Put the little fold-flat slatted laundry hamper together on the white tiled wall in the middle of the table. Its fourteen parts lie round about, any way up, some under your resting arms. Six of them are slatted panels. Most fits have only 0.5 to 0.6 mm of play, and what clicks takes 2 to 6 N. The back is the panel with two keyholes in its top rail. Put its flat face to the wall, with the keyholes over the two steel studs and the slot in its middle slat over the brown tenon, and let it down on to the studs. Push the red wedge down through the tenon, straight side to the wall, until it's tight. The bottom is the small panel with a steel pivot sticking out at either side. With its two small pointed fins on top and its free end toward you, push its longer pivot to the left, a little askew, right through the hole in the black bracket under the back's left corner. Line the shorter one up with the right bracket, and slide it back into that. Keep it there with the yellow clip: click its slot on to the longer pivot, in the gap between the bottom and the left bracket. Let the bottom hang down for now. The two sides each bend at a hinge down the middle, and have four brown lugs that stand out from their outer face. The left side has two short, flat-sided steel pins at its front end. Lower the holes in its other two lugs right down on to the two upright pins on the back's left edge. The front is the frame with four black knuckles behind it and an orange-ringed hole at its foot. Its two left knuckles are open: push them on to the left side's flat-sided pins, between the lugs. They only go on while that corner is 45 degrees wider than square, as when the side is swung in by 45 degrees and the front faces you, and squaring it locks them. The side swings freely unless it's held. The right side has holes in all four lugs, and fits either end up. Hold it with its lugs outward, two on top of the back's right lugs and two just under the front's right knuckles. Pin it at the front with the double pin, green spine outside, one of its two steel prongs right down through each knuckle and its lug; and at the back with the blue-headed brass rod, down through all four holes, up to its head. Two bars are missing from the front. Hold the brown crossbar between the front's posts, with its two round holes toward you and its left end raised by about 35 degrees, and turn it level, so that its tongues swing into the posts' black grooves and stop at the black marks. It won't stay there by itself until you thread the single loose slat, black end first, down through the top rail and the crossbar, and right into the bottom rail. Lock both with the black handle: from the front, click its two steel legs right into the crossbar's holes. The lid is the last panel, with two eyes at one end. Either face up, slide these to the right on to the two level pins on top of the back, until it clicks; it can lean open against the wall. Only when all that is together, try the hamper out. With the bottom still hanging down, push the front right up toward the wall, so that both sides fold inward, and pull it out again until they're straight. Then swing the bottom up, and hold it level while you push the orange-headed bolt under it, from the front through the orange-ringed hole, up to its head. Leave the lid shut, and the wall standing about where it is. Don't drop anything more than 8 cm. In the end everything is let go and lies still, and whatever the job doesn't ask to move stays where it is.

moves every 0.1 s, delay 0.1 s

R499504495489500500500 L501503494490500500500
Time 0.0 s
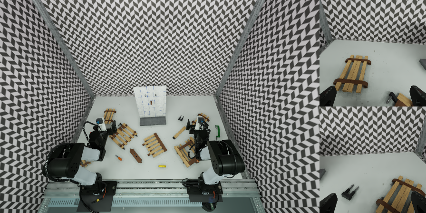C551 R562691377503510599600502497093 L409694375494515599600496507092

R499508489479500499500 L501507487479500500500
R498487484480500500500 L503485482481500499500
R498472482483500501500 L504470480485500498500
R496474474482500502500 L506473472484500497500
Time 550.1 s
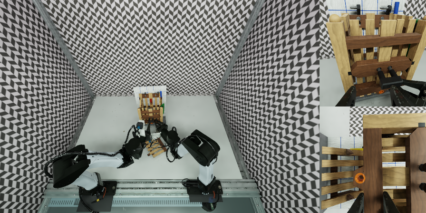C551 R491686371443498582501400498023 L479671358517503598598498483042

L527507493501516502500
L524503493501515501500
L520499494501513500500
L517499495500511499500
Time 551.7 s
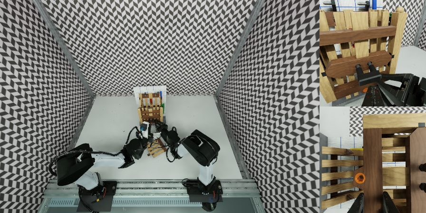C551 R491686371443498582501400498023 L486674357531503595595500469000

hold
L500500502
L502502504
L502502504
L502500503
L501497503
L501497503
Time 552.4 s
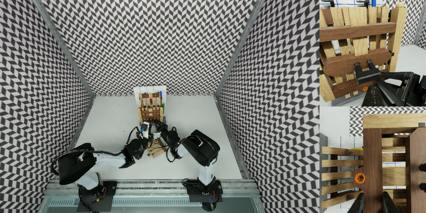C551 R491686371443498582501400498023 L486675357531503595595501469000

L501497503
L501497503
L501497503
L501497502
L501497501
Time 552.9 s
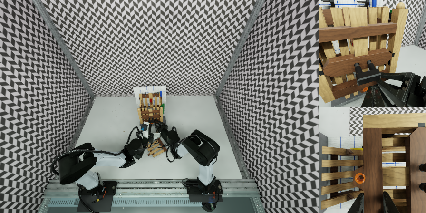C551 R491686371443498582501400498023 L487675357531503595595500469000

L500498501
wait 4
L501500503
L501499507
L501500509499499500500
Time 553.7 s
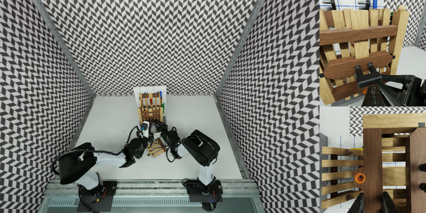C551 R491686371443498582501400498023 L486674359530502595595500470000

L503502509
L502504507
L501505508
L501504509499499500500
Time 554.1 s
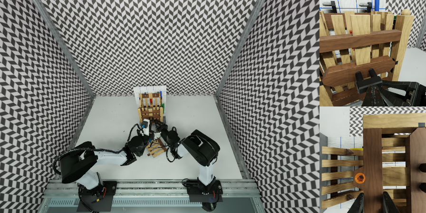C551 R491686371443498582501400498023 L487673361529502596596500471000

L502504508
L501503507
R498500498 L499503505
R497500498 L497503504
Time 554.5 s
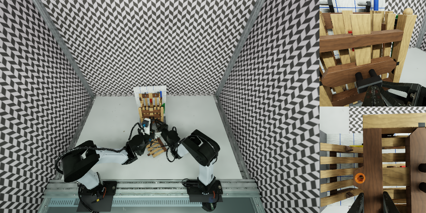C551 R492686371445498584501400498023 L488673362530502595595500470000

R497500498 L497503504
R498500499 L497503504
R498499499 L497503503
R498500498 L497503502
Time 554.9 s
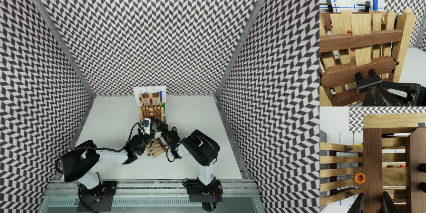C551 R492686372446498584501400498023 L488673362531502595595500469000

R497499498 L497503502
R497500498 L497503502
R498500498 L497503502
R497500498 L497503502
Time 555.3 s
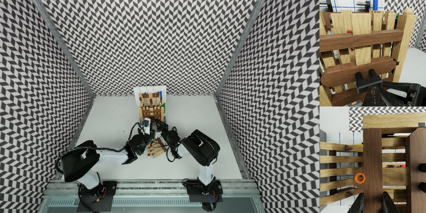C551 R492686372446498584501400499023 L488674362531502595595499469000

R498500498 L497502502
R497500498 L497502502
R497500498 L497502501
R498500498 L498502501
R498499498 L498502501
R498500498 L498502501
R498500498 L498502501
R498500498 L498502501
R498500499 L498502501
R498500499 L498502497499500501500
R498500498 L498502497
R498500499 L498502497
R498500499 L498502497
R498500499 L498502497
R498499499 L498502497
R498500499 L498502497
R498500499 L498502497
R498499499 L498502497
L498502497
L499501498
hold
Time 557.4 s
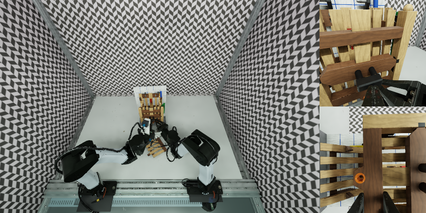C551 R492686371444498583501400499023 L488675362530504595595500470000

L501497499
L501497499
L501497499
R501500500500500500514 L501497499
R501500500500500500510 L501497499
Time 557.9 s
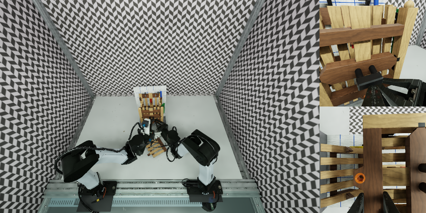C551 R492686371444498583501400499023 L487675362530504595595500470000

R501500500500500500509 L501497499
R509500506500505500500 L503497498
R514500510500508501500 L505497498501503499500
R513500509499507501500 L505497498501503499500
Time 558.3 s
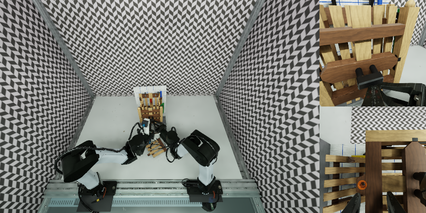C551 R488686369439498579500400498033 L486675362528504596596500472000

R511500507499506501500 L505497498501503499500
R509500506499505501500 L504497498
R506500504499504501500 L504497498
R503499502 L503497498
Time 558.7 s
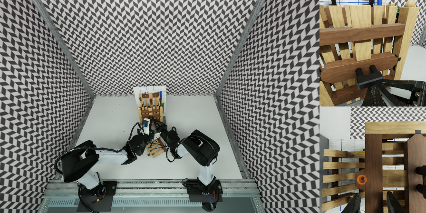C551 R491686370443498582500400498033 L486675362528504596596500472000

L503497499
L502498499
L501498499
hold
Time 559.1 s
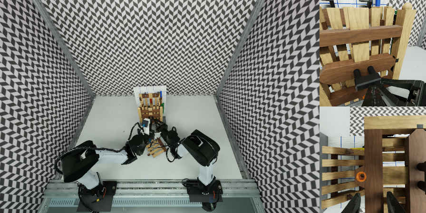C551 R491686371444498583501400499033 L487674362530504595596500470000

hold
hold
hold
hold
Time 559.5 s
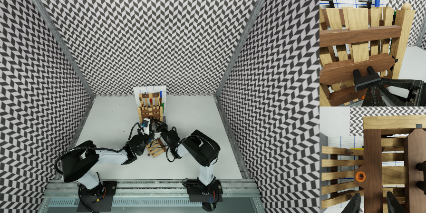C551 R491686371444499583501400499033 L487674362530503595595499470000

R498500499501499499506 L495496491
R498500498501499500506 L491493482
R498500499 L480488477
L475487475
L477494484499498502500
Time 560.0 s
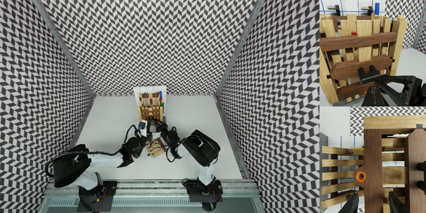C551 R491686371444499583501400499038 L482669355532500595595497468000

R502500494 L481500488498498504500
R505501489 L484506489497498506500
R505500490 L489510492496498506500
R505495488 L493509496497498505500
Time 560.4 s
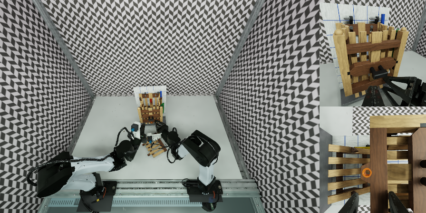C551 R493688369444500583500400500038 L476665351532500595595496468000

R504494487 L498510500497498505500
R505494485 L500512501497498505500
R504493487 L500511501498498504500
R503492492 L500510501498498504500
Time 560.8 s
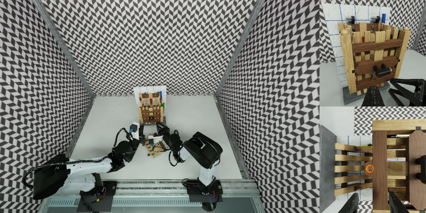C551 R495688364443501582500400501038 L476666351531501595595497469000

R502493493 L500509500498498503500
R503493493 L500508501498499503500
R503494491 L500506501
R503494491 L500503501
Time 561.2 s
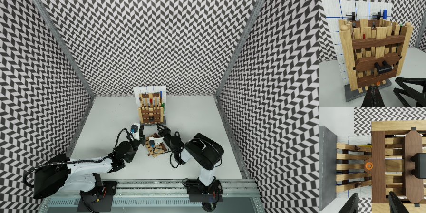C551 R496688362443500582500400500038 L476668351530503595595499470000

R502494493
R501494495
R501493498
R500493498
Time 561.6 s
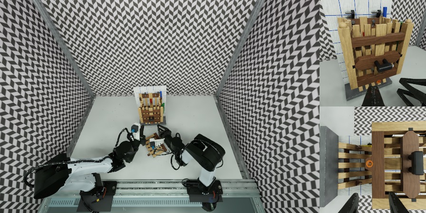C551 R496688361443500582500400500038 L476668351530504595595500470000

R500494499
R500495499
R500496499
R499496499
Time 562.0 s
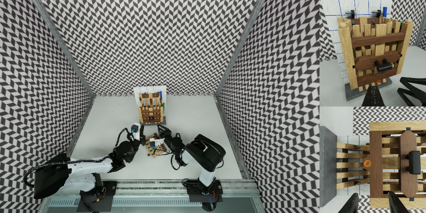C551 R496687361443499582501400499038 L476668351530504595595500470000

R499497499
hold
hold
hold
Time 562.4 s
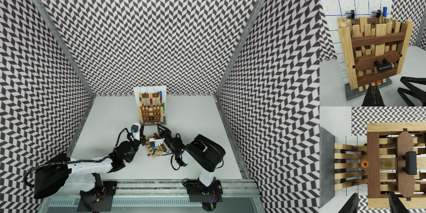C551 R496687360443498582501400498038 L476668351530504595595500470000

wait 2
R515498504494504506500 L503512497500499517522
R530495508489507513500 L505525495499499534522
R546492510485511518500 L513539488497503551515
R556494512481512521500 L521545483495508560500
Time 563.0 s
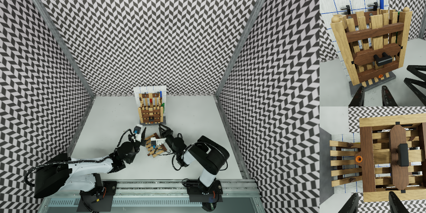C551 R503682361448495585511401501038 L477674349529512595593521469021

R561501508477511521500 L527542478491515558500
R562507504474509522500 L529541474486520553500
R556515497470506521500 L524537472478520542500
R549522492466502520500 L521535468472520534500
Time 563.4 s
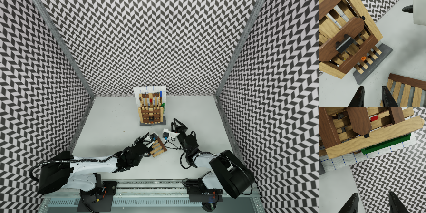C551 R526673364464495593536407509038 L488683343533537587566557450021

R536527487463498520500 L511533468464515527500
R527530483461496520500 L503531466459510522500
R515526479459494523500 L492528466453503519500
R510518475458495526500 L483526466450498518500
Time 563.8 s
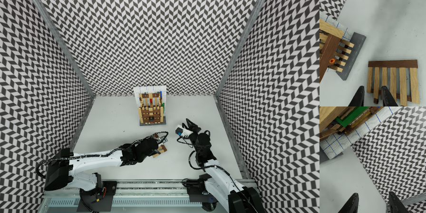C551 R540672360467511594554421528038 L495688335533569564546547425021

R506513468456497530500 L476523471448493520500
R503512462454500534500 L474521473447490522500
R502507457453504538500 L479527486451490523500
R502502454453509540500 L482534497456491523500
